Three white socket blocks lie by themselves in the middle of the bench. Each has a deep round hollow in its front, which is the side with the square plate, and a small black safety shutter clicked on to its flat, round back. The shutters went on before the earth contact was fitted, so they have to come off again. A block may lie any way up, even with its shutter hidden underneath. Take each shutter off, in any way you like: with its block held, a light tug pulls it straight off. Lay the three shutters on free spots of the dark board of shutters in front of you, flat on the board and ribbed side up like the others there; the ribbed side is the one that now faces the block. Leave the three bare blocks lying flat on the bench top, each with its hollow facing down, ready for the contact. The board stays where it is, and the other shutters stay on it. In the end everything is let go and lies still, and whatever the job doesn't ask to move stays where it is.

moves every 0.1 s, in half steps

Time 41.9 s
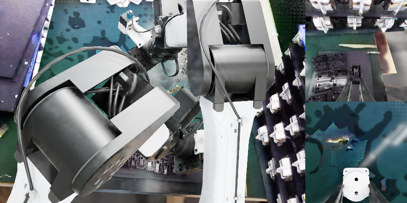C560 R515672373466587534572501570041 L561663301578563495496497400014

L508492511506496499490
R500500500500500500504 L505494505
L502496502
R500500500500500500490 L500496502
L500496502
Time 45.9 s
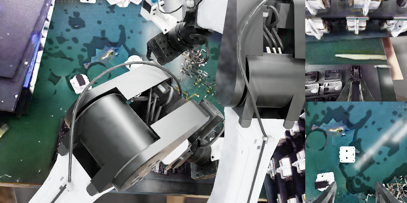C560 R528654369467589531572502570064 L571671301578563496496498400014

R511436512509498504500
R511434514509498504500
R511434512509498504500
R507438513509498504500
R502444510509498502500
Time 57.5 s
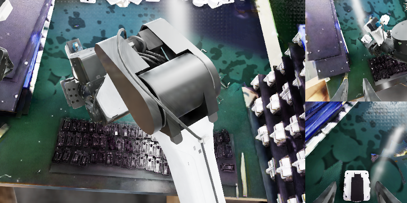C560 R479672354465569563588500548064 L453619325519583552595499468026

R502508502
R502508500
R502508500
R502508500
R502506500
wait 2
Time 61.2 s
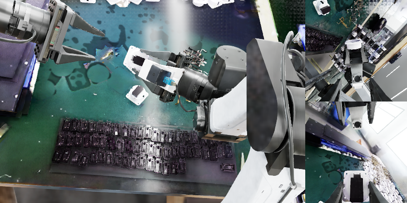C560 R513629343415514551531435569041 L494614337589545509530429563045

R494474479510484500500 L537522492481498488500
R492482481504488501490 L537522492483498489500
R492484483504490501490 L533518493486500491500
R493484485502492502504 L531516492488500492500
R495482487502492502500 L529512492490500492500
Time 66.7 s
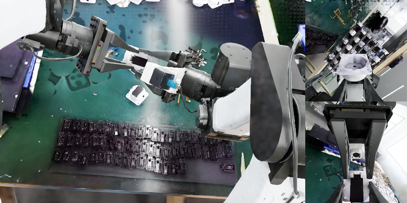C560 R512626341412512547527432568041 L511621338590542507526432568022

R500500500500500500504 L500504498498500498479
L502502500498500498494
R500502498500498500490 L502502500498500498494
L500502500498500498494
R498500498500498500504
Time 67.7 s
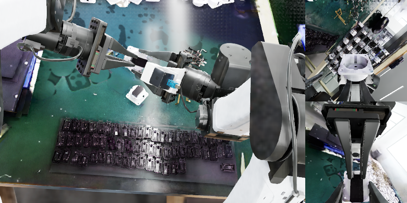C560 R512627341412512547527433569041 L511622338590542507526433569015

R491510518502498500490 L509482482
R491516524 L511478475
R489516527502502500504 L502468469
R490508529 L492456469
R493500526506504499490 L462448473
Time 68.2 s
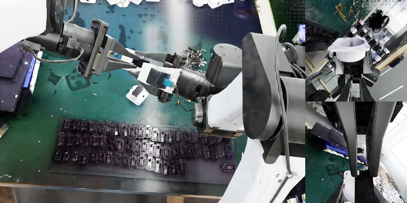C560 R510631343411513545526434571041 L512619335591542506527433569015

R497496525506504499490 L441446471
R500494518506504499504 L445456481
R496506538495508497500 L445460479506502499490
R493518555485514495490 L449468472506506499490
R489534576472518494490 L451480469512512500490
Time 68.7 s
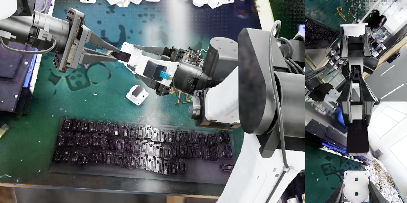C560 R509632348413515546527435571041 L501613334590542508527430566014

R489550584462522492504 L453496471518516500490
R493548565464520493500 L472508471515516501490
R495554564460522492490 L485520468518520500490
R495558566458524492490 L490524471527522503490
R496548562464520493504 L489522476525518503490
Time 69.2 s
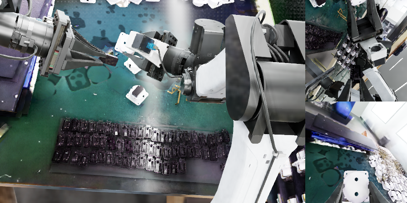C560 R507639361418528550531448580041 L496615331591541505533422553014

R495552564462522494500 L489530476527520503490
R495556566458522492500 L488540470529522504490
R494548558464520493490 L488540472523520503490
R492550561460520492490 L488542470526520505490
R492554561458522492504 L486544470528522506490
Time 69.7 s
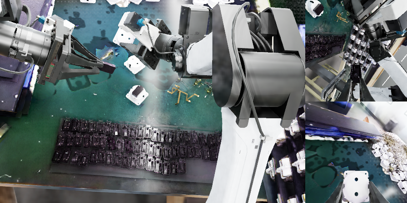C560 R506646373424541551538464585041 L495620329591541503538413532014

R495548556464520493500 L488540470524520505490
R495554556460520492490 L486544470526522507490
R494558558455522491490 L485546468528524508490
R494550552463520491504 L488540470524520507490
R492552551462520492500 L486544470526522507490
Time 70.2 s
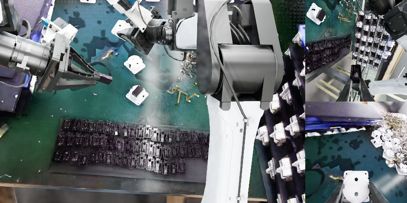C560 R504654386431554549545480587041 L494626326591542500542410511014

R492560551455520491490 L486546470530524508490
R494552548464518493490 L486542472526520507490
R496556542463518491504 L486546470530522508490
R496562531462518492500 L484550471534524507490
R496566529468516492490 L482556471540528508490
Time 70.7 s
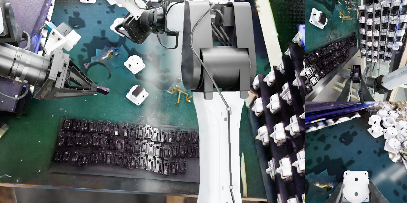C560 R503662397437565544553494585041 L492633323590544497543411487014

R497568515474512495490 L481560469542530508490
R499566496481508496504 L483560469545532509490
R499554496489506496500 L483556469545532509490
R498532502495504497490 L486544472532524508490
R496514509 L487538474528522506490
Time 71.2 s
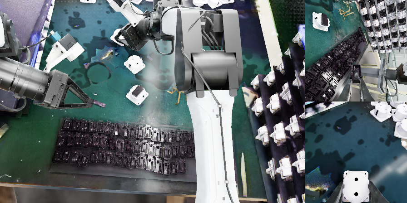C560 R503673396440570539556502583041 L490642321588547495541419458014

R494504511502502498504 L487536476526520507490
R494500509 L487534474522518506490
R493502507502502498490 L488532474517516505490
R495504505 L489528476515514505490
R495504505500502500504 L489528476513514505490
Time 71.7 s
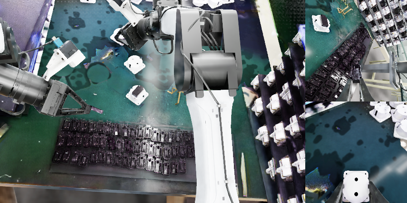C560 R503672397441570539556501583041 L489646319587549495538427443014

R495504507 L491528475513514505490
R497502507502500500490 L489528476511512506490
L491522475507510505490
R500498502502500500504 L491516477501506504490
L494512479
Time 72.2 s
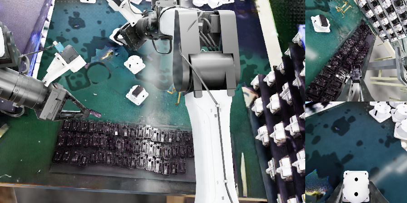C560 R502673397441570539556501583041 L489649319586551494535433435014

L494510479495502503490
R500498500500500500490 L496510478495502503490
L496510478495502503490
R500498500500500500504 L496506482495502503490
L496502491
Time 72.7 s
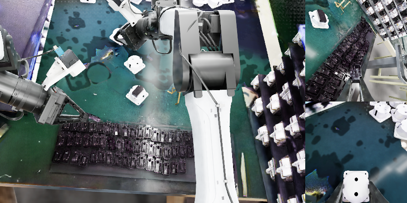C560 R502673397441570539556501583041 L488650317585552493536432435014

R500498500500500500490 L499500494
L499498496
R500498500500500500504 L501496496
L501496496
R500500500500500500490 L502496498
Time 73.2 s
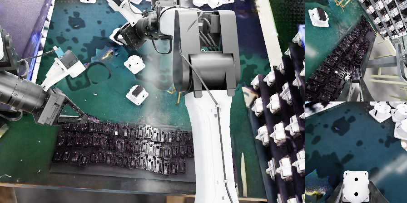C560 R502673397441570539556501583041 L488650316585552492536432436014

hold
R500498500500500500504
hold
R500500500500500500490
R500500500500500500524 L529502492510506500490
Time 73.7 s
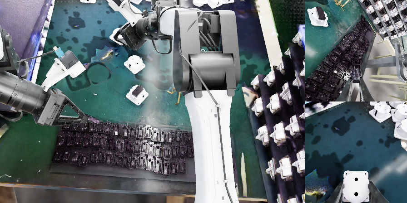C560 R502673397441570539556501583044 L488650316585552492536432436014

R500498500500500500525 L556508484518510500490
R505488497500500500518 L578510482529514502490
R509478494 L591502494539518502490
R511472492 L582498512543514499490
R518456488 L579500518544512497490
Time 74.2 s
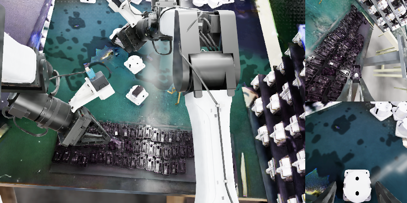C560 R503674396441571538556502582064 L502654306582556486529439426014

R522436487 L583500518544510495490
R521418492 L585498515543510493490
R524406495506498501500 L589494516545512493490
R525406495506498501500 L592494520547512492490
R524416487 L590492520546512495490
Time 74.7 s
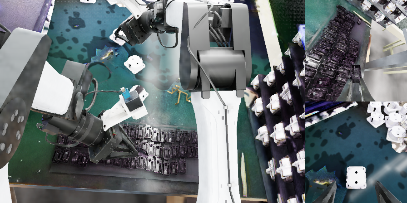C560 R505663395442571540557501582064 L517657300580558486519453414014

R518440486 L592494520546512495490
R511460485 L592494522548510496490
R508476488 L590492522546510495490
R508480488 L594490519548510494490
R506478491 L596490521547510492490
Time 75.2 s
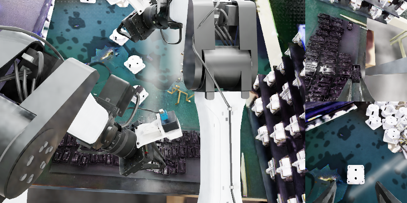C560 R506660395442571539557501582064 L533660296578562487508471405014

R507476493 L593494517545510493490
R505476495 L595498515542508493490
R502476500 L597502515538508494490
R500484500 L599498516535506493490
R498496498 L605498525532504489490
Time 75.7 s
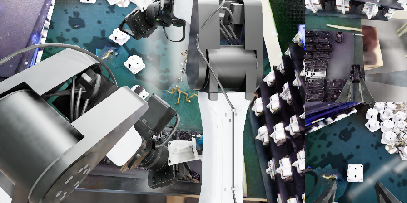C560 R507656394441570540556501583064 L547664292575565489497486401014

R497504496 L604498530528500488490
R500506498 L596498529524496487490
R500506498 L577492529520496488490
R500504500 L567490527516494487490
R500504500 L561492528514494487490
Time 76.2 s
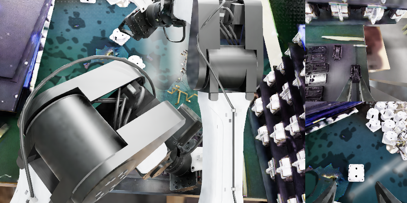C560 R507657394441570539556501583064 L559668292574566491495493400014

L558494525514494487490
L555494521512496487490
L551488520511496485490
L550484522511498485490
L545486521511498485490
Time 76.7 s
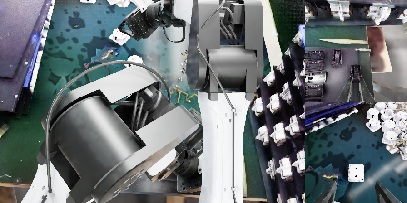C560 R507657394441570539556501583064 L563671293574567492496493400014

L543490520511498485490
L538496517511498485490
L536496515510498488490
L531494512510498490490
L529494510509498492490
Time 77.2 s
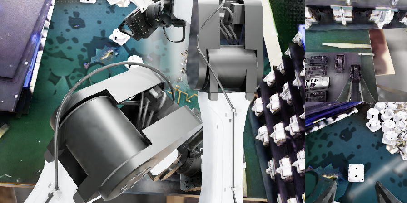C560 R507657394441570539556501583064 L565671294576565493496495400014

L526494509509498492490
L526494509509498492490
L526494509509498492490
L522494508507498493490
L518494507505498493490
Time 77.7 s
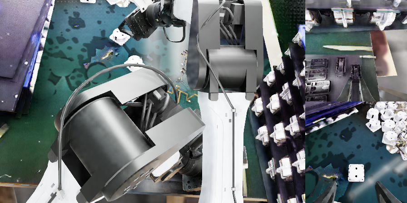C560 R507657394441570539556501583064 L566671294577564495496497400014

L513494505505498495490
L511494506503500495490
L511494506
L509494504
L507494503
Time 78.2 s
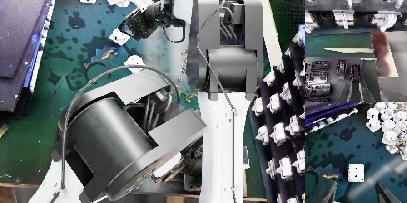C560 R507657394441570539556501583064 L568671295577563496497498400014

L505494503
L503494504
L503494504
L503494504
R516488478498506498482 L503494504502500498514
R532476457495512497482 L502496502502500498512
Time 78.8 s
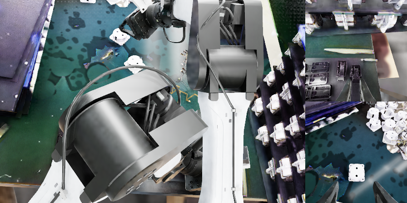C560 R507658392441571538556503583052 L568671295578563496497498400021

R532474457497514496490 L500496502502500498509
R543444462503518495500 L498490500
R547426470509520494500 L494484499
R553426458505522493500 L490478500
R556430454503524493500 L477466499
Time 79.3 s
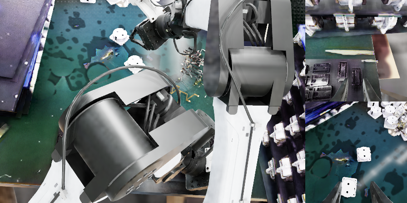C560 R515652380446575540563505577047 L568670295578562496497499400026

R557436449503524493500 L465456497
R560444443500524492500 L455450499
R559446441498524492500 L438454505498498500500
R559444441498524492500 L423462504
R558448435496524493500 L412468500496498503500
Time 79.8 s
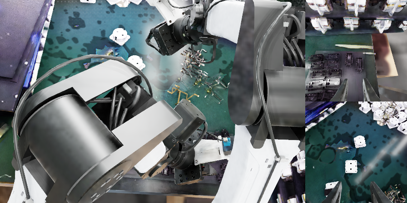C560 R525641369455577545573503569047 L559663297579562500500499400026

R557452431494524491500 L409474503496498503500
R556456427492524491500 L407478503496496503500
R558460425492526491500 L407482505496496501500
R543474442493520493500 L434488495
R541476442493518493500 L436488495496500501500
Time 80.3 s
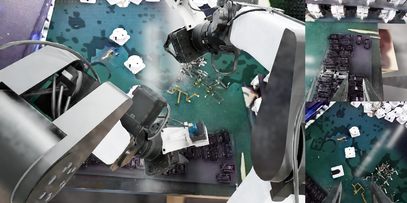C560 R534632358463579549581501559047 L543660302578563505508499400026

R543476440491518494500 L430488496498500500500
R552472426489522494500 L412486500496496501500
R541476442493518495500 L432488498
R536478446493516495500 L435490491496500499500
R531486445491516494500 L430492488496500499500
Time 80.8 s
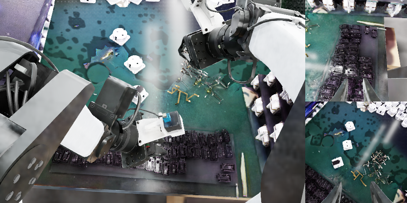C560 R541626350469581550586500552047 L530658306577563510514499401026

R538486437489518494500 L414490491494498499500
R531488451493514495500 L433490491
R519496465495510497500 L438488488495500497500
R509506476493506497500 L435490483493500497500
R506512480493504497500 L420488488493496497500
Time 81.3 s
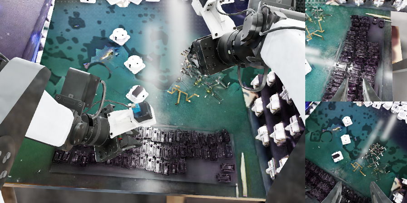C560 R545624344473582550588500547047 L515657310575564516522500402026

R505508485496504499500 L414488499493490497500
R505506487 L421488504491488498500
R504504489 L451488498493494497500
R505500493 L478486513495486497500
R504496497 L497486525495476497500
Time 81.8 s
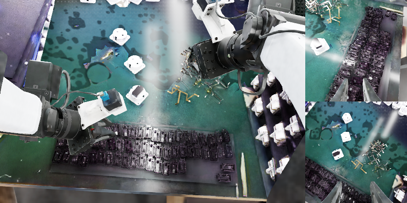C560 R545625343474583549589500546047 L502657314572565524533498406026

L508488547495462497500
L513490563494452501500
L518494568494448501500
L515500572492442502500
L510504580495438503500
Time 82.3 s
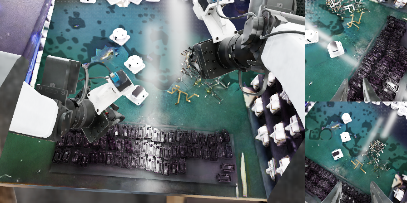C560 R545624343475583549589500546047 L506657325563567539556496417026

L510502586495438503500
L507502584498442502500
L506506576498448502500
L496508552498462502500
L497514537498474502500
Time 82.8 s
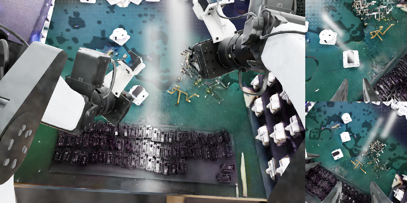C560 R545624343475583549589500546047 L510659337549569553576496435026

L498516529500482502500
L503518526502488502500
L504514520502492502500
L504510518502494502500
L504506518
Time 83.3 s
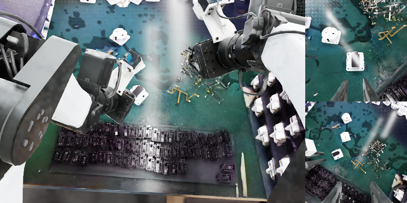C560 R545624343475583549589500546047 L511663341546570555580496440026

L506508517
L505510513
L504510511
L504504507
L501500506
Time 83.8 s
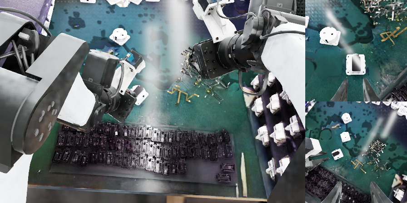C560 R545624343475583549589500546047 L512665342546570555580495440026

L501496506
L499498506
L499498506
L499498504
hold
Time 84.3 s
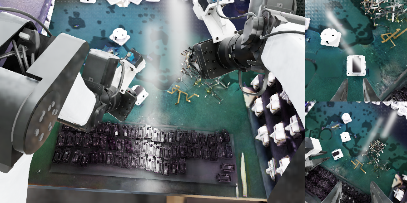C560 R545624343475583549589500546047 L512664343545569556580496440026

hold
hold
hold
L500500500500500500538
L502500500500500500538
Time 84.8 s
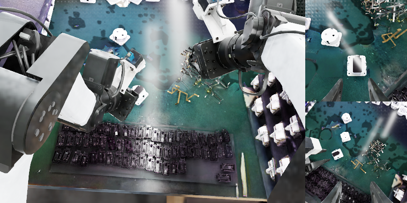C560 R545624343475583549589500546047 L512664343545570556580496440052

L502500500500500500521
hold
hold
hold
L505508505502500502500
L512516510505500503500
